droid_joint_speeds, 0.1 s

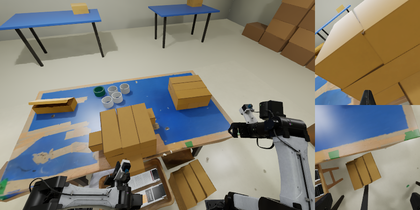R joints -13 76 98 -83 -7 -10, 276 -443 306, 49 1 -87, -1 -100 -2, 95. L joints -86 103 62 -78 -76 -87, 182 162 158, 96 19 -21, 5 -84 -54, 0. Camera -64 -18 861, 68 -3 -73, -3 -100 2

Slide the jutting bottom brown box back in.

[0.00, 0.00, 0.00, 0.00, 0.00, 0.00, 0.00, -0.22, 0.34, 0.15, 0.17, 0.10, -0.35, 1.00]
